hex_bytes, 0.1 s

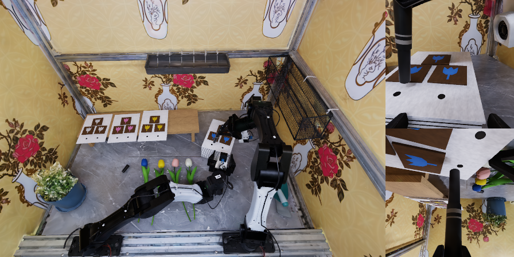R 118 672 545, -76 63 15, -15 6 -99, 15. L 132 782 490, 26 0 97, 97 3 -26, 79. Camera 878, -1 76 64, 100 2 0

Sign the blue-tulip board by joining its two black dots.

8008008008078007F8FFF80080080080080080024B
